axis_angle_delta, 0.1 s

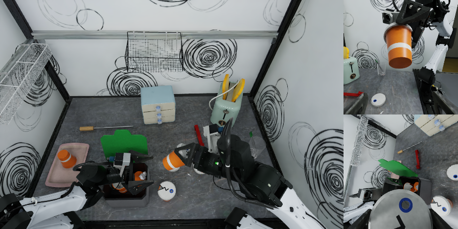R 167 -105 328, 52 72 -46, 12 -60 -79, 74. L 157 16 250, 7 -98 17, -100 -6 5, 89. Camera -132 -48 895, 63 -2 -77, -2 -100 1

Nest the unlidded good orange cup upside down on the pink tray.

right position: 0.6 0.4 2.0; rotation: 0.83 -0.35 -0.44 4.3; gripper: 6.0
left position: 0.3 -0.2 2.6; rotation: -0.82 -0.40 0.41 7.4; gripper: 8.9
